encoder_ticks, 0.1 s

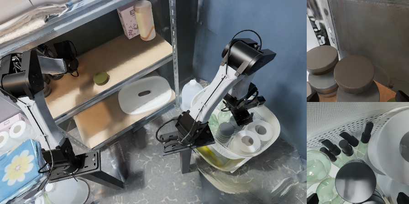R joints -66 131 37 27 11 22, 104 -548 196, -2 -43 -90, -100 1 1, 95. L joints -5 122 71 19 -57 -26, 517 325 452, 55 79 -28, 82 -57 -1, 94. Camera -242 -147 1046, 54 1 -84, -19 -97 -14
1293,3534,2473,2351,2175,2295,95,1986,3434,2861,2269,1402,1748,94

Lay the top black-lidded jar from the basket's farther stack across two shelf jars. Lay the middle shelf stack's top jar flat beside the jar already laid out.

1293,3551,2485,2360,2168,2287,95,1996,3446,2879,2258,1394,1749,94
